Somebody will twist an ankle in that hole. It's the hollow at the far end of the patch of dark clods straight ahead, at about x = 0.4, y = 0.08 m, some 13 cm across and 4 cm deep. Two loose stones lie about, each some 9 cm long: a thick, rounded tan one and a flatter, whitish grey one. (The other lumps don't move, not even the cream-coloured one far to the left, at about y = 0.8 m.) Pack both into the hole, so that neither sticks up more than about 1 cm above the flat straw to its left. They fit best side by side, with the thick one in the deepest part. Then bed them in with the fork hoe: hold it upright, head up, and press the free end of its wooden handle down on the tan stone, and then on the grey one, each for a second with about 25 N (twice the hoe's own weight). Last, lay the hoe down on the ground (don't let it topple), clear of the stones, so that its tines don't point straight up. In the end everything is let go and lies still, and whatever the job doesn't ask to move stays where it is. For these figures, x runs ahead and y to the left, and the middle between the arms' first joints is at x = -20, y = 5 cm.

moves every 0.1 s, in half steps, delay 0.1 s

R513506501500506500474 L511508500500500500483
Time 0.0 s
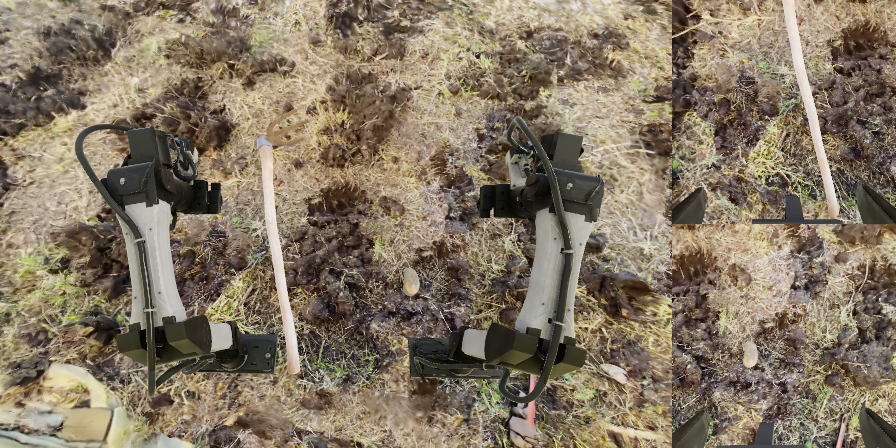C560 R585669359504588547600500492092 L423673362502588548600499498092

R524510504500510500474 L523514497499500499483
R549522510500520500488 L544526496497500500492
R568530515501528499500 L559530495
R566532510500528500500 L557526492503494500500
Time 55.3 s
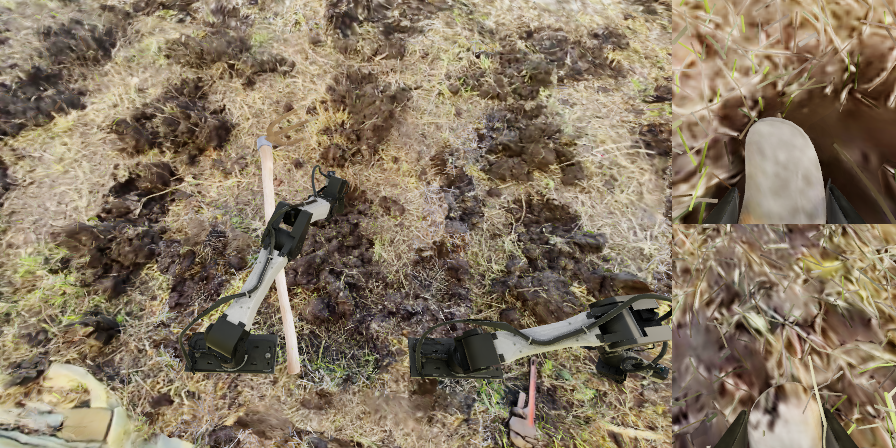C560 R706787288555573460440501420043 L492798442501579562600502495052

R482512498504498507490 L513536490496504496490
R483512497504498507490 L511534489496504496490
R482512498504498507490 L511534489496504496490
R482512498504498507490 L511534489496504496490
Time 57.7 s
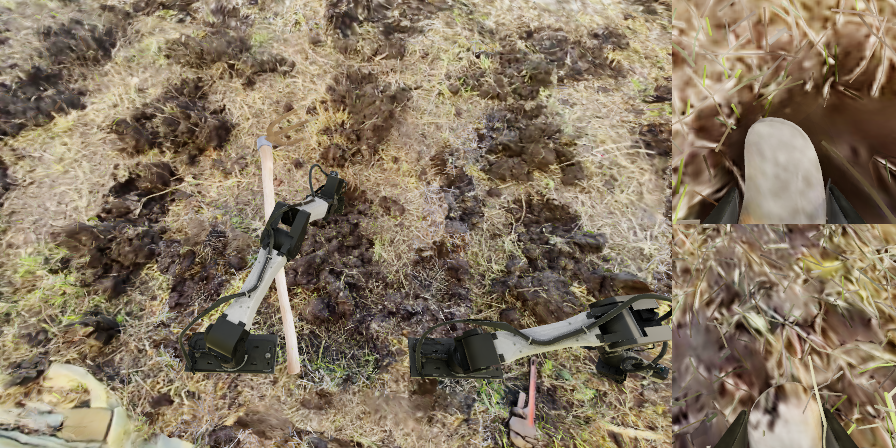C560 R706787288555573460440501420043 L493799443509580560598501483052

R482512498504498507490 L511518497
R482512498504498507490 L510518496
R482512498504498507490 L510518496
R482512498504498507490 L510518496
R482512498504498507490 L511518494
R482512498504498507490 L511518494
R482512498504498507490 L510516496
R482512498504498507490 L510516496
R482512498504498507490 L503508497499502499514
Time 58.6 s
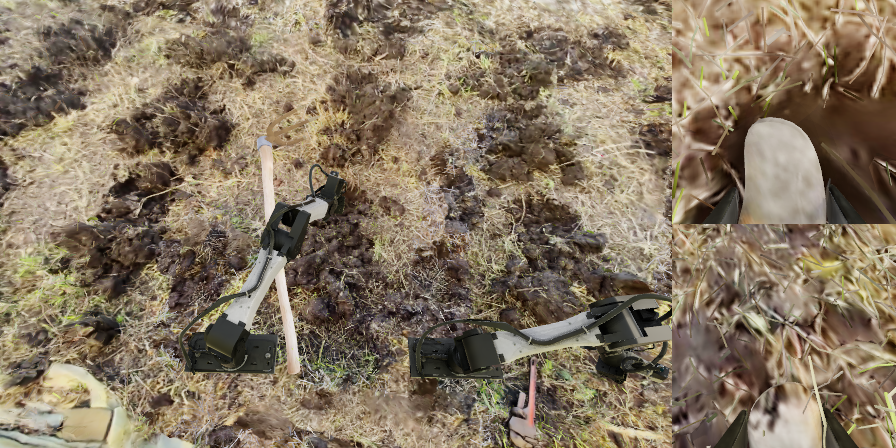C560 R706787288555573460440501420043 L493800443510580560598501482052

R482512498504498507490 L497498500500500500511
R483512497504498507490 L499498499500500500509
R483512497504498507490
R482512498504498507490
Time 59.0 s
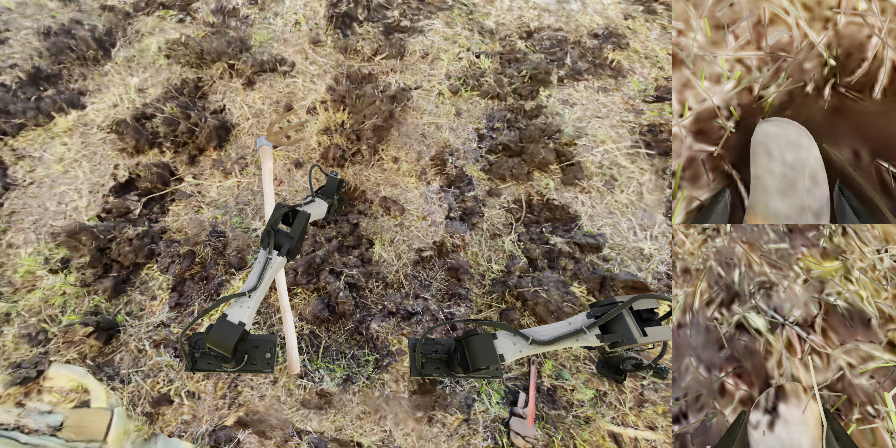C560 R706787288555573460440501420043 L493800443510580560598501483063

R482512498504498507490
R482512498504498507490
R482512498504498507490
R482512498504498507490
R482512498504498507490
R482512498504498507490 L503496500
R482512498504498507490 L503492503
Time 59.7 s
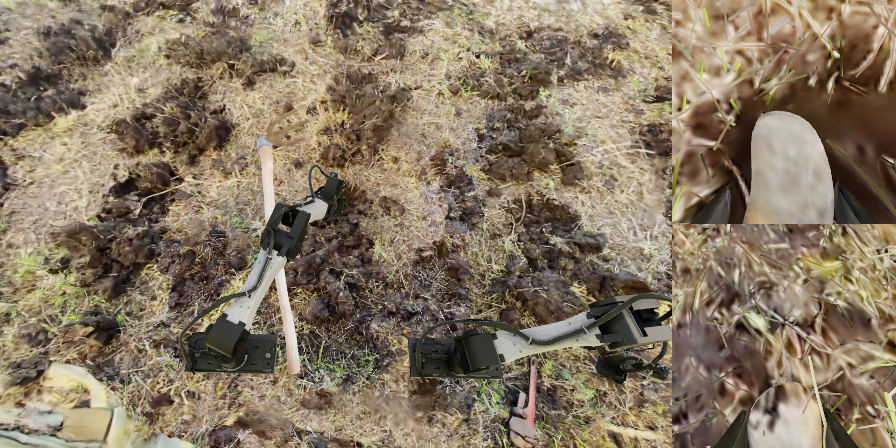C560 R706787288555573460440501420043 L493801442509580559598502483063

R483512497504498507490 L503492503
R482512498504498507490 L503492503
R482512498504498507490 L504490504
R482512498504498507490 L503490506
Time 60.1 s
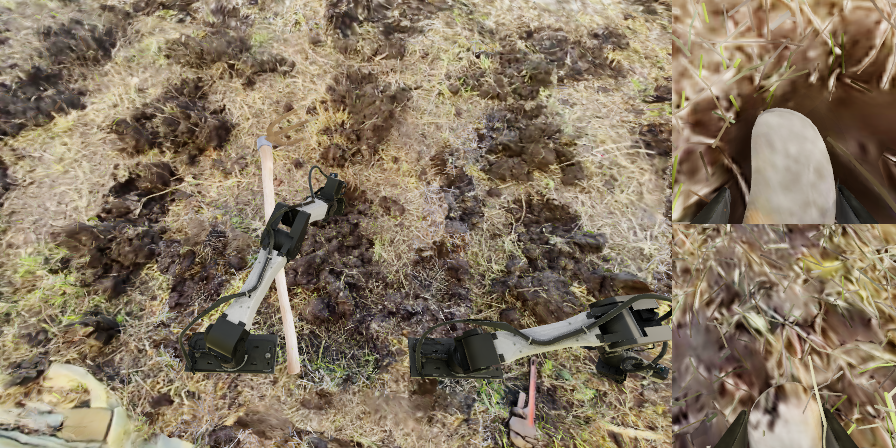C560 R706787288555573460440501420043 L492801442509580559598502483063

R482512498504498507490 L504490504
R482512498504498507490 L504490504
R483512497504498507490 L504490504
R482512498504498507490 L504490504
R482512498504498507490 L504490504
R482512498504498507490 L504490504
R482512498504498507490 L504490504
R482512498504498507490 L504490504
R482512498504498507490 L504490504
R483512497504498507490 L504490504
R482512498504498507490 L503490506
R482512498504498507490 L504490504
R482512498504498507490 L504490504
R480500500504498507490 L503482500
R479488501504498507490 L501474496
R473454507503498506490 L501454487
R474418511 L502434482
R480384520503498497490 L497418477
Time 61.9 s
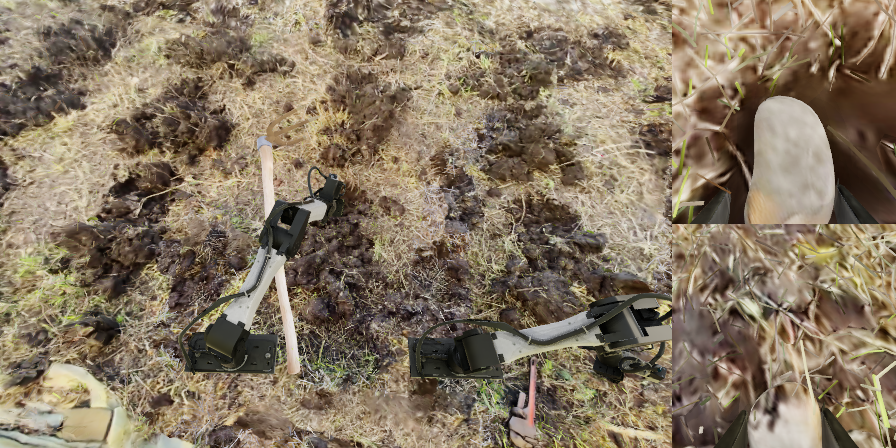C560 R701787289551577461441498419043 L491799439509581558598502482063

R498356527503498489490 L494408477
R505356542503494480490 L492402477
R500376559503488480490 L489402477
R484406566502484484490 L487408479
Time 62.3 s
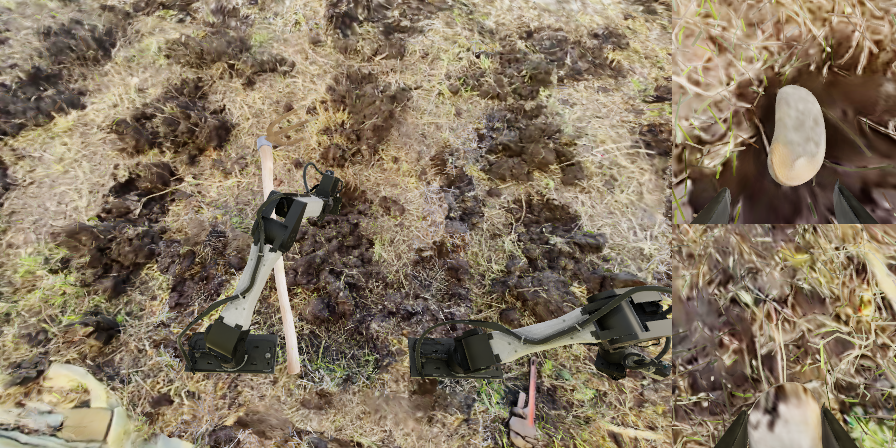C560 R695774291549579463443497418043 L489787434509581558598502483063

R471430571501480487490 L482416479
R466436573501478487490 L476424479501498499500
R467434578502476484490 L472428477
R484434564502480484490 L475444486499498499500
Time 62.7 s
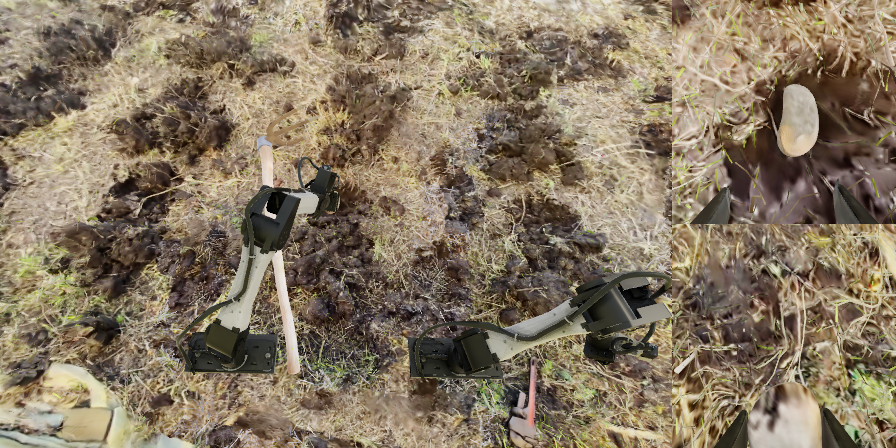C560 R686770301552579469451498413043 L486774430509580559598502483063

R484436564502478484490 L458460488493494499513
R478438566502478484490 L444474486487492499513
R466438576502474484490 L431480478482488498507
R478442566502478484490 L446480486486490497500
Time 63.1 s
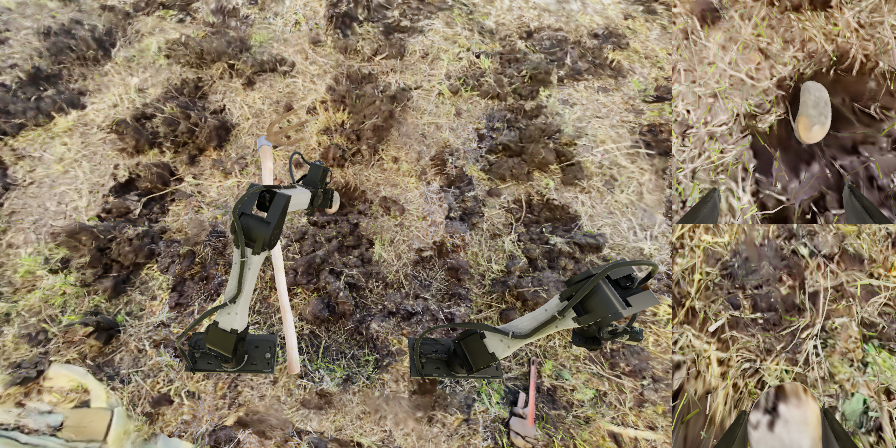C560 R679767310556579475461499408043 L479768427506583556599502487075

R480442565502478484490 L448476490489490494500
R476442566503478486490 L442478487486488494500
R464442578503474486490 L429482483483486494500
R477444565503478486490 L443484488487488496500
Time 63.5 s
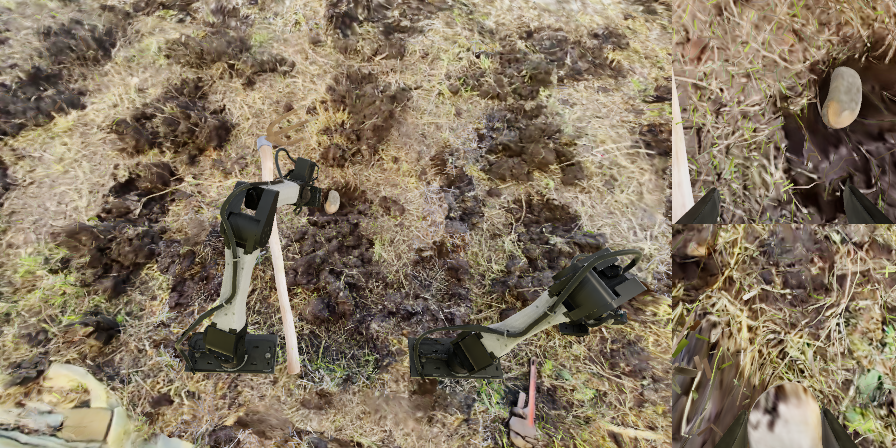C560 R671764319559579482473499404043 L469765425502587549600502493075

R476446564504480484490 L443484488487488493500
R470446566504478484490 L442484484484488493500
R460446576503476486490 L434480484483486494500
R473448563504480484490 L446476494489488494500
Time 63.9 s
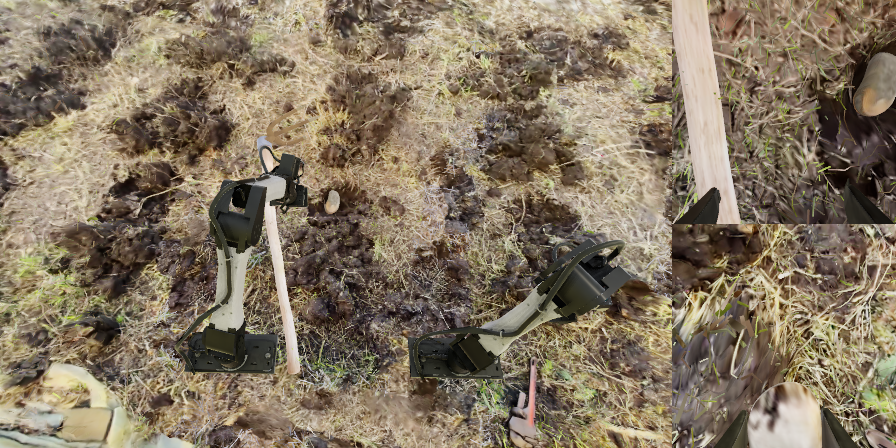C560 R662761331561579492487500401043 L455765420498592538600502501075

R473452561504482484490 L449470503492488494500
R466456559504482487490 L450464507493488493500
R456456572506478486490 L441460508493486493500
R470454558507484484490 L450462512496488493500
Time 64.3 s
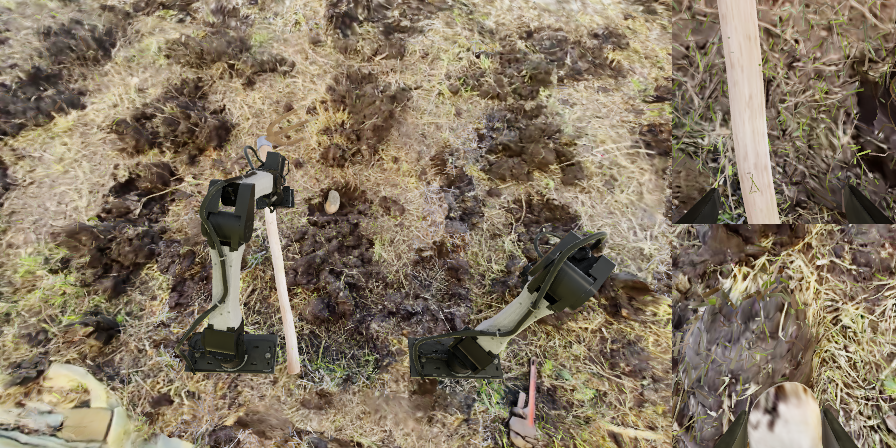C560 R655760339562579499498500400043 L447764417496595530600502507075

R467458555506486486490 L465464515500492494500
R464458558507484484490 L479468515500496494500
R453458569507480484490 L482470510499496496500
R466460554507486484490 L483472514
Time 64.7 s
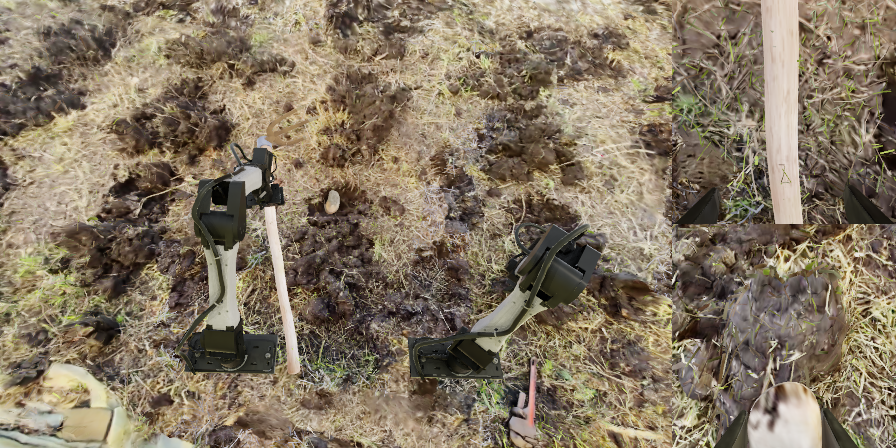C560 R646760348561579507511500401043 L439762416495597526599502513075

R467460555510488485490 L489476514
R464460558510486485490 L497478514
R453458569510482485490 L503480514
R466458556509488486490 L504480513
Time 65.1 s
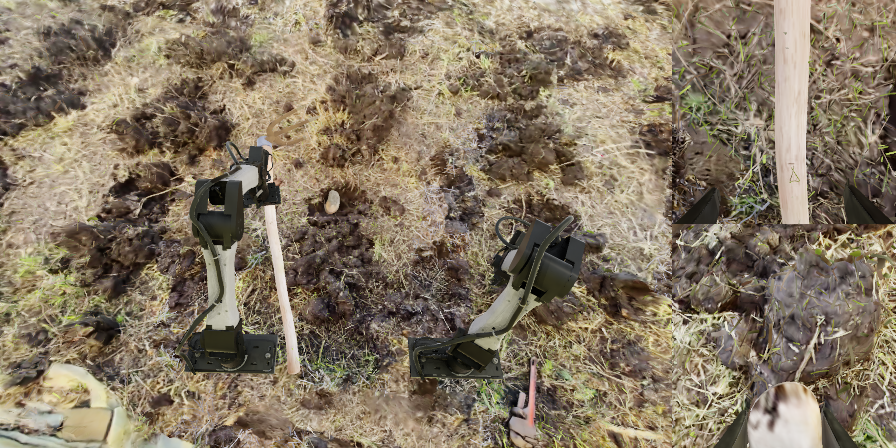C560 R635760358560578516525500403043 L437762416494597525599502514075

R466458556510488485490 L504480513
R464458561511486486490 L504480513
R453460572511482486490 L504480513
R466460562510486487490 L504480513
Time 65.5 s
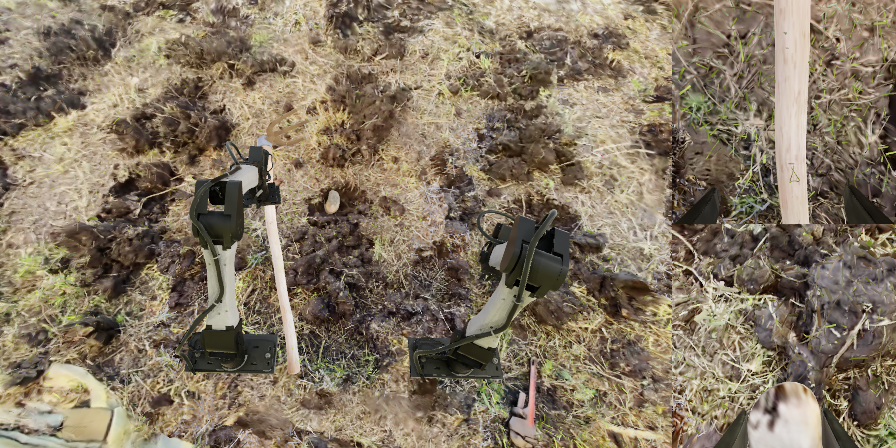C560 R627760364559578522535500406043 L437762416494597525599502514075

R466460565511488489490 L503482511
R463462570513486487490 L501486510
R451464579511482489490 L500490506
R463468565509486489490 L499494504
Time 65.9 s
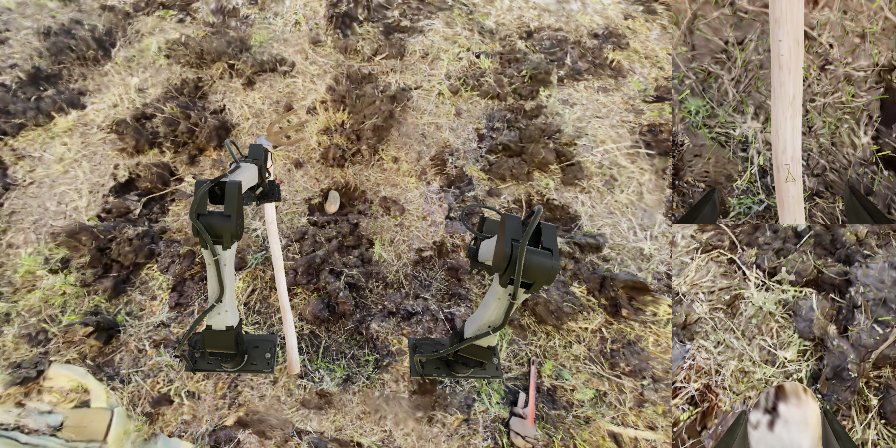C560 R618758372557577530545502411043 L438760417496596526599501514075

R460470562510486490490 L499496501
R453472561509484489490
R440474568509480489490
R454472559510486490490
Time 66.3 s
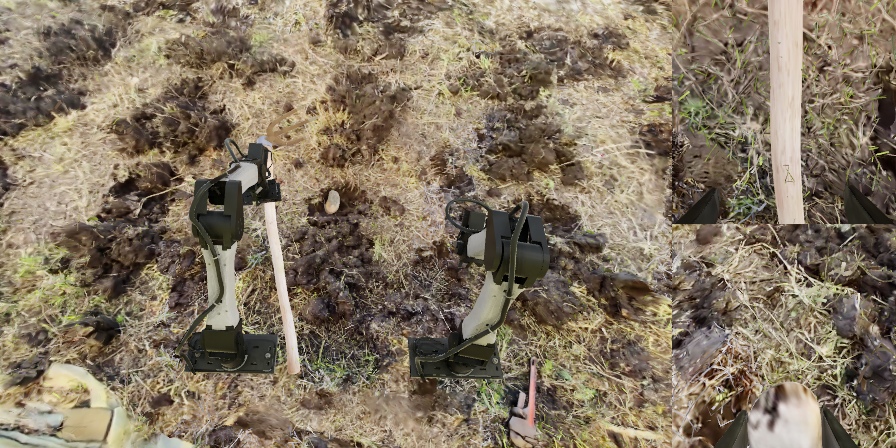C560 R609758380553576538556502417043 L438760418496596526599500514075

R454470559510486490490 L497496500
R450470561510484490490
R436470566510480490490
R449472556509484492490
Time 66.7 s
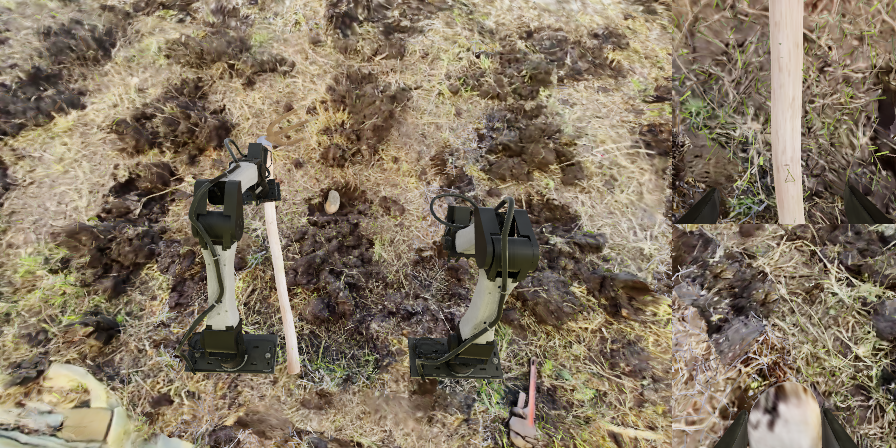C560 R599758388549575544564503423043 L438759418496596526599500514075

R449472556509484492490
R443472559509482492490
R430472566509476492490
R443472556509480492490
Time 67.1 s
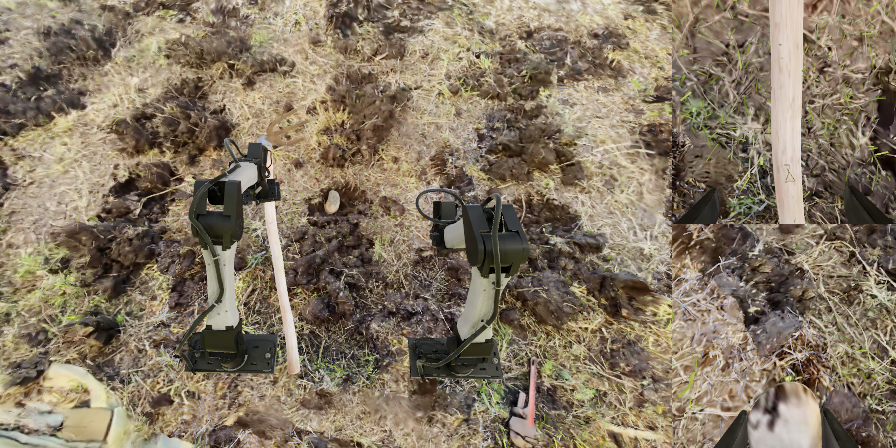C560 R589758394544574550572504431043 L438759418496596527599500514075

R442472558509480492490
R436474560509478492490
R423472567509474492490
R436472558509478494490
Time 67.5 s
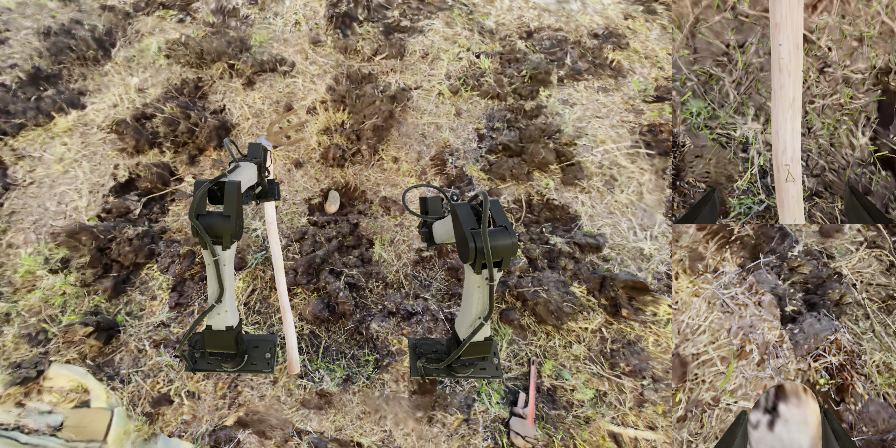C560 R579758401540573555579503439043 L438759418496596527599500514075

R435474556509478494490
R430476558507476496490
R418478565507472496490
R430476555509476497490
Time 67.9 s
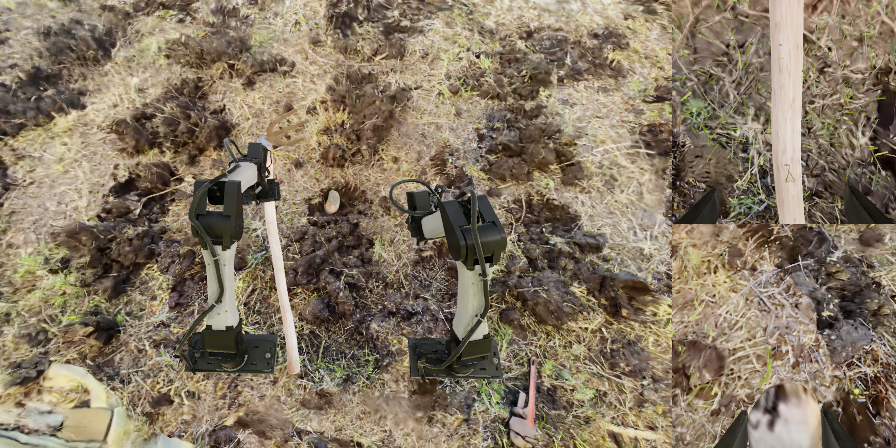C560 R570759408534572560586503448043 L438759418496596527599500514075

R429482553509478497490
R425488555509476497490
R413492560510472496490
R425488549509476497490
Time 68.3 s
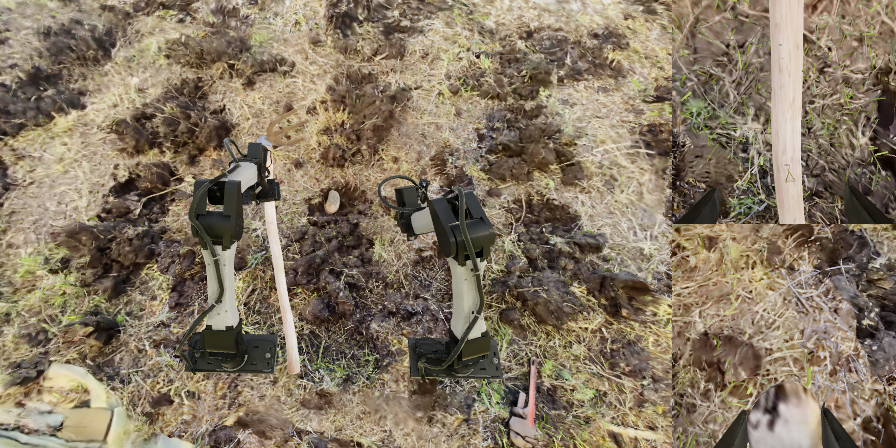C560 R560761414527572563591502458043 L438759418496596527599500514075

R426486550511478497490
R422486558513476499490
R411490563513474499490
R422486552511478500490
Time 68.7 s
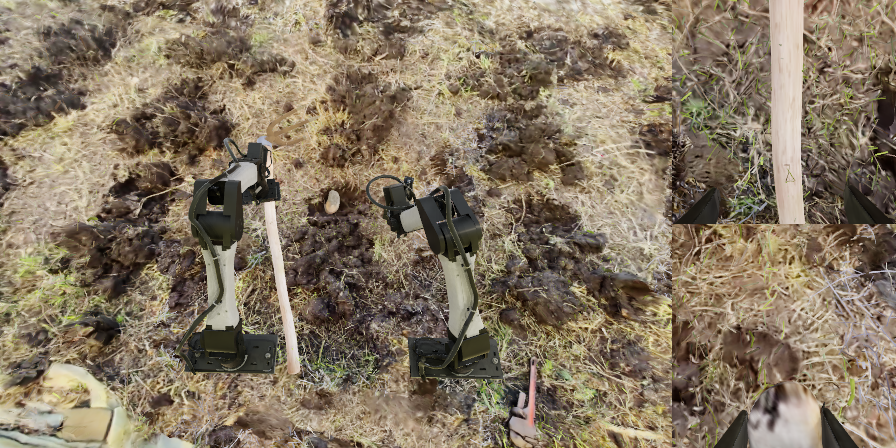C560 R550765420521572566595502469043 L438759418496596527599500514075

R421486550513476499490
R419486555513476499490
R408492560513472499490
R419486549511476500490
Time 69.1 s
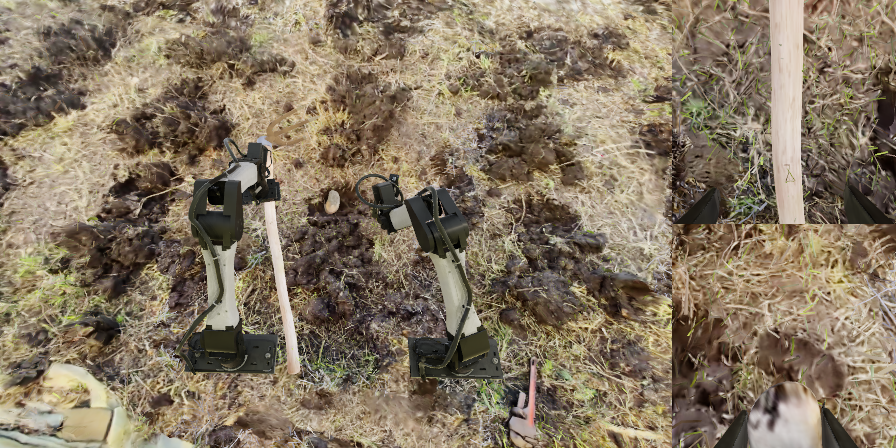C560 R540769425513571569598502479043 L438759418496596527599500514075

R418486548511476500490
R416486552511474500490
R406492556511472500490
R419488543508476500490
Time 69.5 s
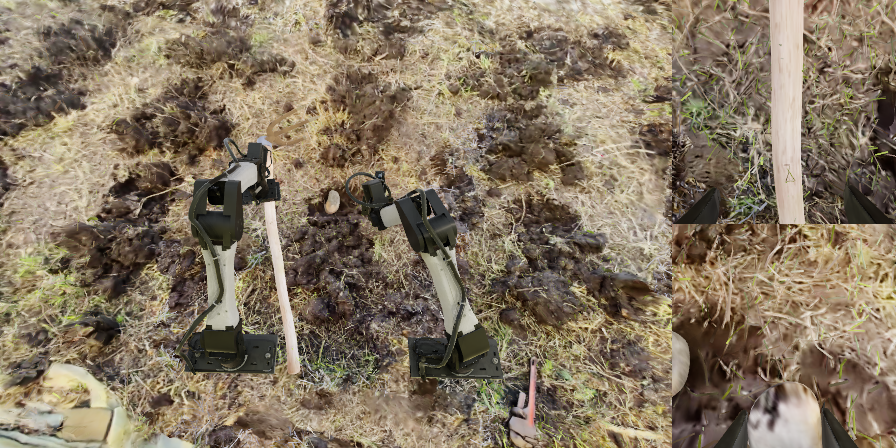C560 R529773432505570571599503490043 L438759418496596527599500514075

R422488538508478500490
R426482539510478499490
R430480541511480500490
R435480534508482500490
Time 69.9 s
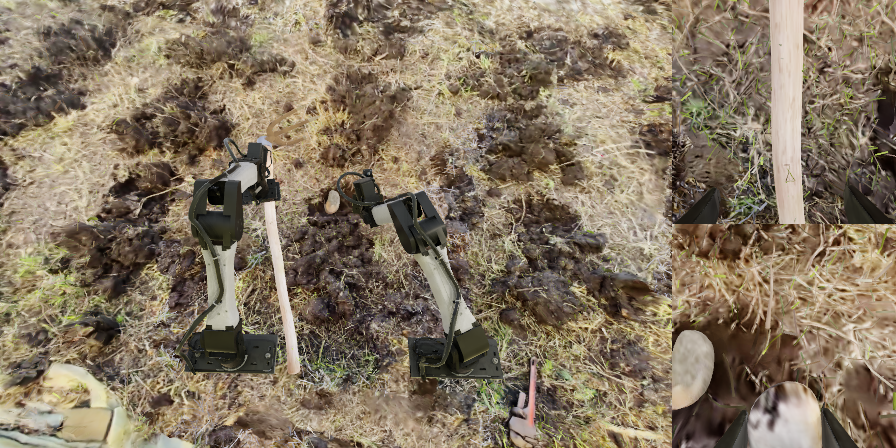C560 R520776436498570572600502500043 L438759418496596527599500514075

R442478529508484500490
R446474528510486501490
R452470525510488501490
R455470522510488501490
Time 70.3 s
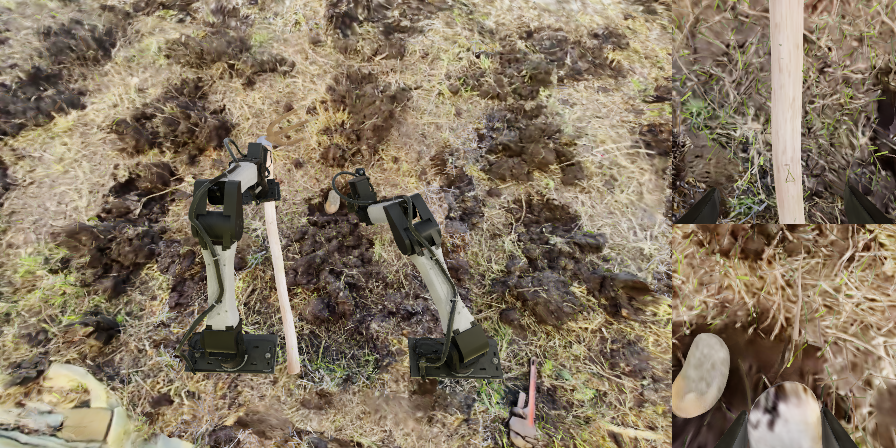C560 R515779439494570572600502506043 L438759418496596527599500514075

R455470522510488501490
R455472522508490500490
R455472520508490500490
R459468518510490501490
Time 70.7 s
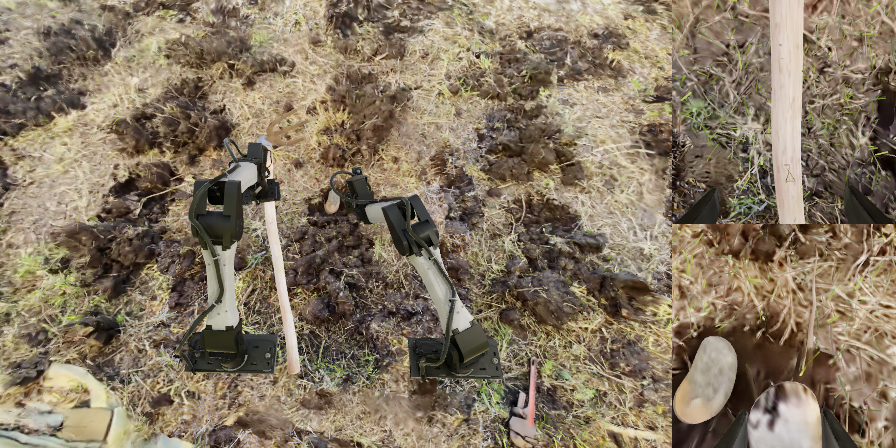C560 R513780440492570571600502509043 L438759418496596527599500514075

R463466517510492501490
R467464515510494501490
R470464515510496501490
R472464514510496501490
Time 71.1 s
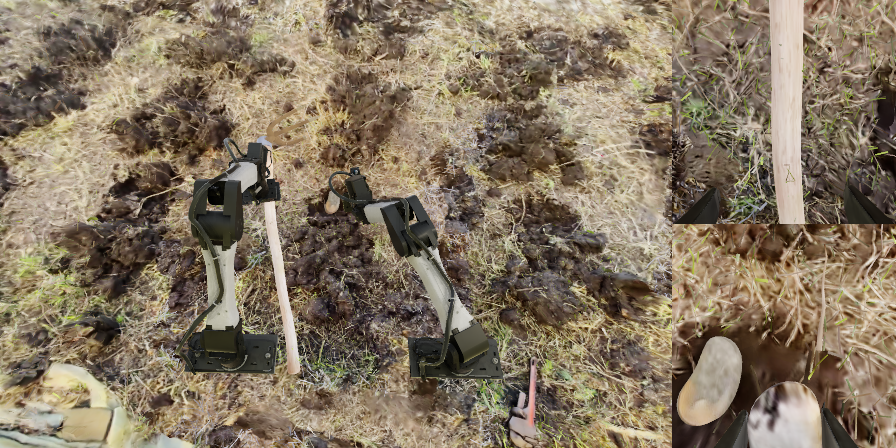C560 R512780441491569571599502510043 L438759418496596527599500514075

R472464514510496501490
R472464514510496501490
R472464514510496501490
R472464514510496501490
R474466514507496501490
R484472513507498501490
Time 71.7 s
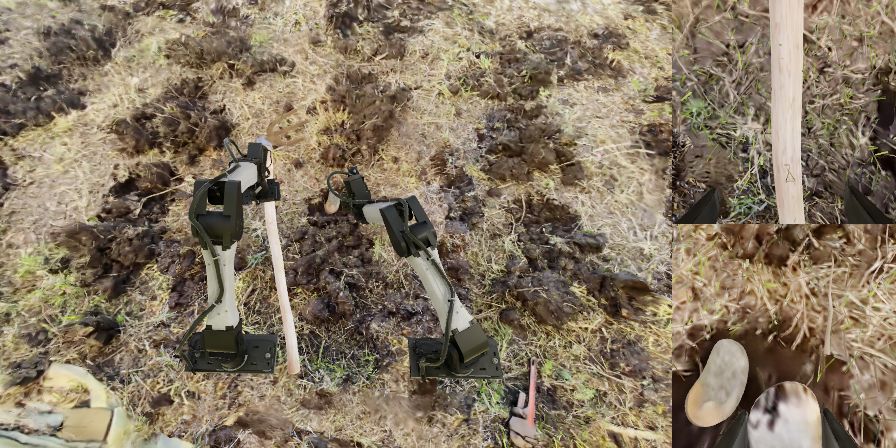C560 R509779441490568572599502512043 L438759418496596527599500514075

R496478510
R501486507
R501486507
R501486507
R501486507
R501486507
R501486507
R501486507
R503486506
R501488504
R501488504
R501488504
R501488504
R501488504
R501488504
R500494508
R500498511
R499504513
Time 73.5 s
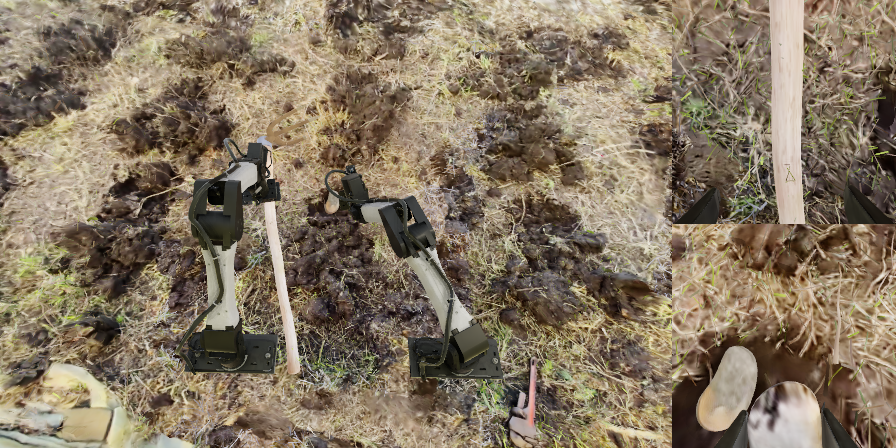C560 R508777442489567573599502513043 L438759418496596527599500514075

R500516511
R504530501
R507546496496500496490
R509556492493498496490
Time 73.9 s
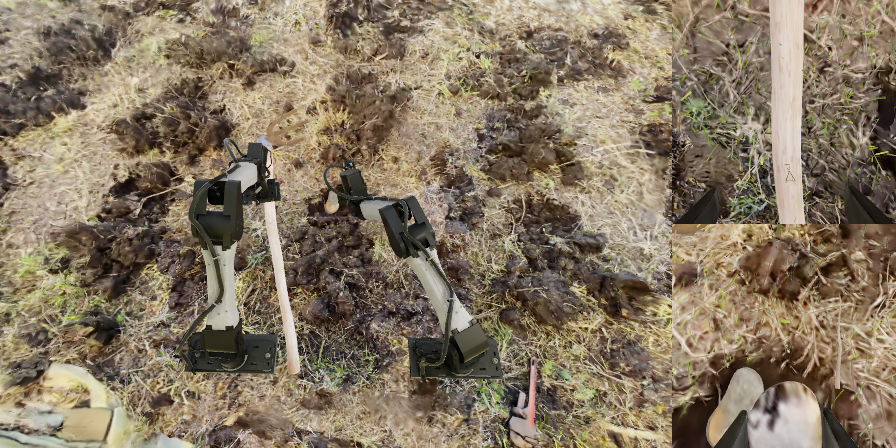C560 R506773445488564576599504513043 L438759418496596527599500514075

R509556494493498496490
R507552499494500497490
R503548500
R504548499
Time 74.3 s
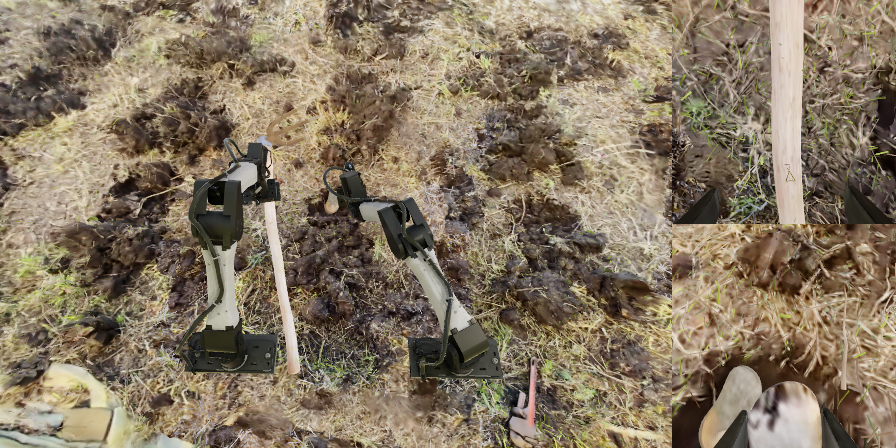C560 R506777446488564576599503514043 L438759418496596526599500514075

R509546494494500497490
R510550493493498496490
R509552494493498496490
R506552497494498497490
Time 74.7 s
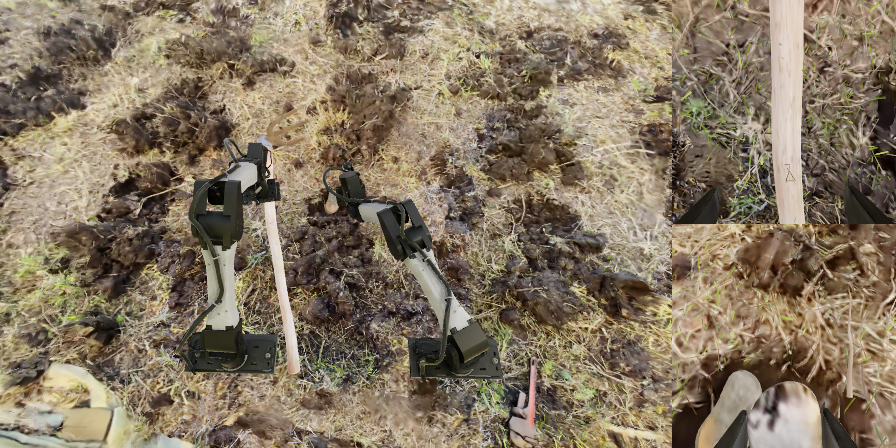C560 R505778448487563577599503514043 L438759418496596526599500514075

R506554494493498499490
R506554494492498497490
R506554494492498497490
R506548492493498499490
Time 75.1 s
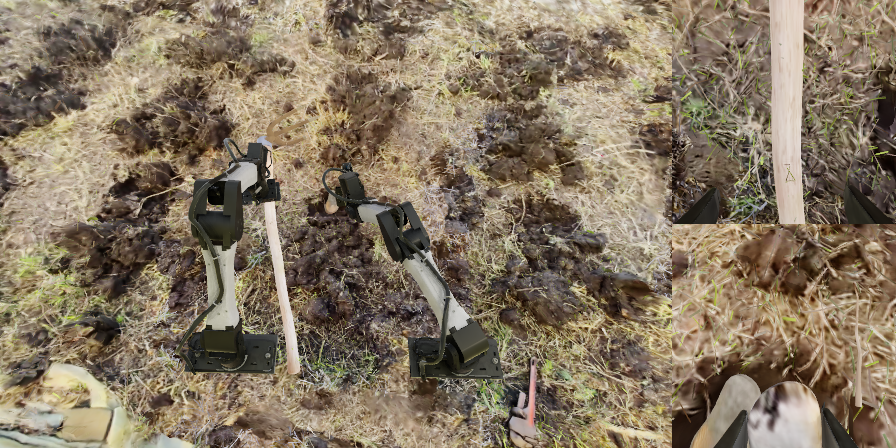C560 R504781449487563577599502514043 L438759418496596526599500514075

R506550489493498499490
R506552489493498499490
R506554492493498499490
R506552489493498499490
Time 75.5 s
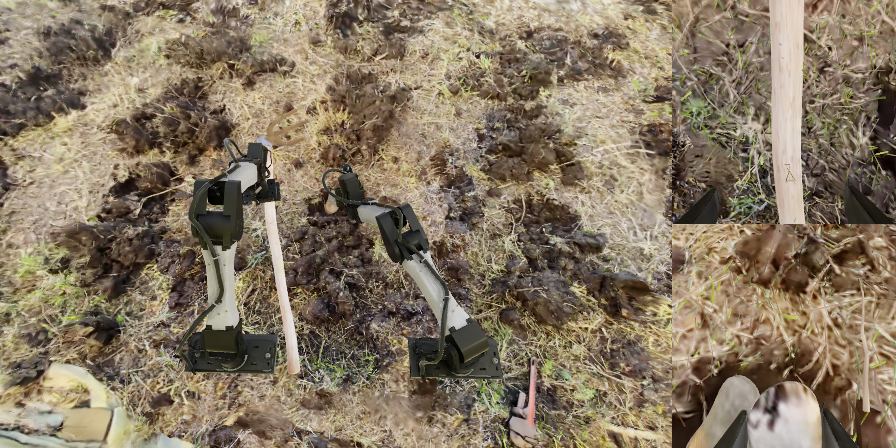C560 R504783449487562577599502515043 L438759418496596526599500514075

R507552487493498499490
R507554487492498497490
R506554489493498499490
R507550487492498500490
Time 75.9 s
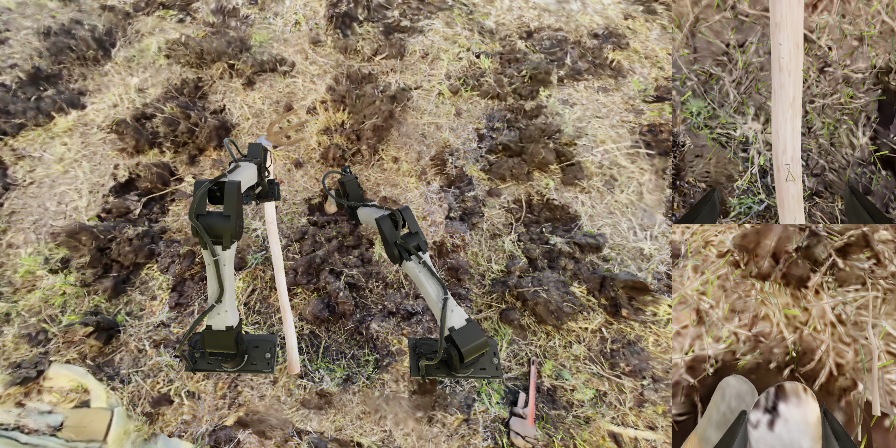C560 R504785450487562577599502515043 L438759418496596526599500514075

R509552486490498499490
R507552487492498500490
R507554487493498499490
R507552484492498500490
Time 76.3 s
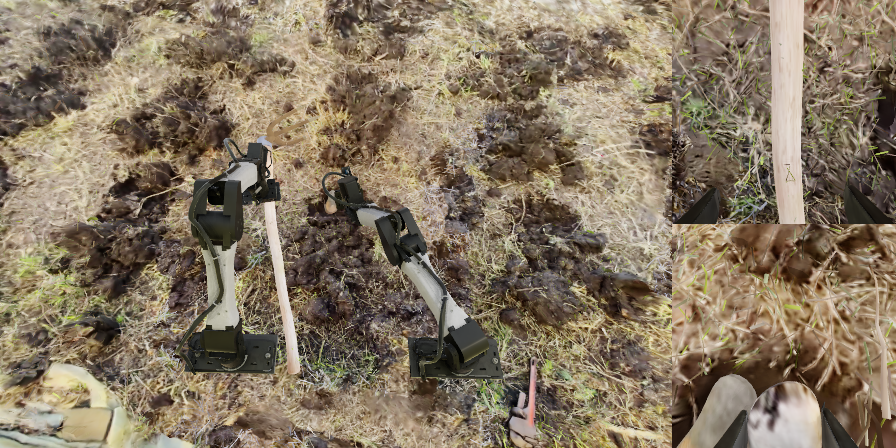C560 R504788450487562577599502515043 L438759418496596526599500514075

R507552484492498500490
R507552487493498499490
R507552487493500499490
R507550484492498500490
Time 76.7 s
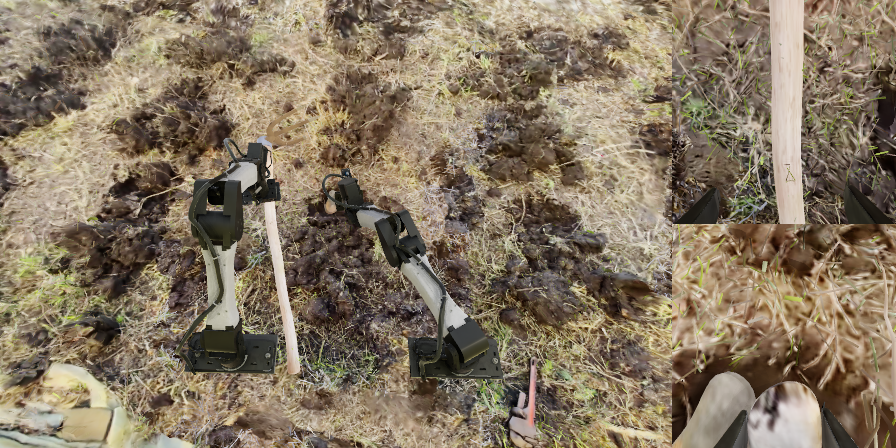C560 R504790450487562577599502515043 L438759418496596526599500514075

R509552483490500499490
R510558482490500499490
R510558482490498499490
R513556479490498499490
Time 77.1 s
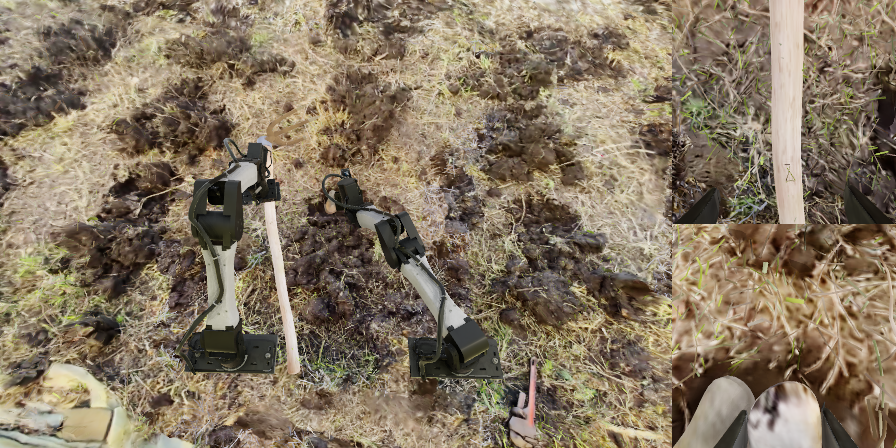C560 R503790451487561578599502515043 L438759418496596526599500514075

R511556477489498497490
R513558476489500497490
R511556477489500497490
R513556476489498497490
R513556476489500497490
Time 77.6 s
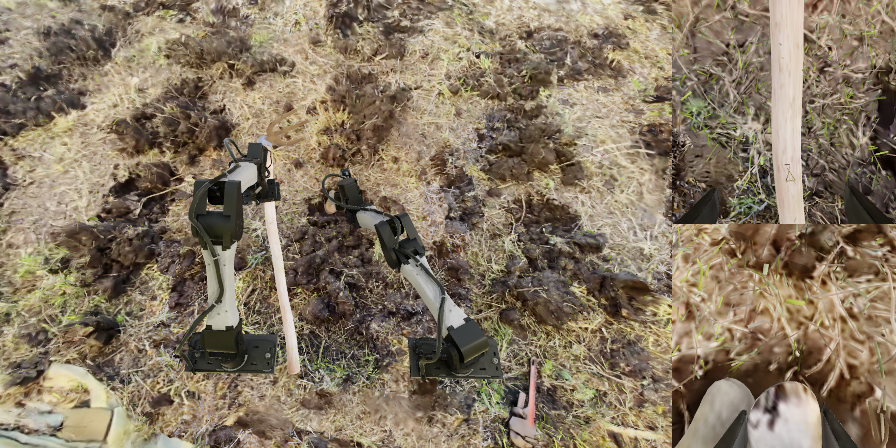C560 R503791451487561578599502515043 L438759418496596526599500514075

R513556476489500497490
R513556476489500497490
R514556477489500497490
R514556477489500497490
R513556476489498497490
R500500500500500500490
hold
R503504500
R506504500
R520492509499504501490
R534484514499508501490
R528484511499508501490
R528484511499508501490
R523488509499506501490
R517490506
R513492501497504500490
R511492500
R513492501
R513492501
R513492501
R513492501
R513492501
R511492503
R510492504
R508492506
